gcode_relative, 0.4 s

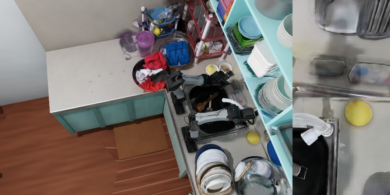R 283 -196 463, 48 1 -88, 3 -100 0, 92. L 375 162 338, 87 7 -48, 10 -99 3, 42. Camera -430 -580 1964, 10 42 -90, 97 -23 0

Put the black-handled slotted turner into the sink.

T2 G91 G1 X52.7 Y-27.6 Z55.7 A1.6 B-17.3 C-3.5 S41.7
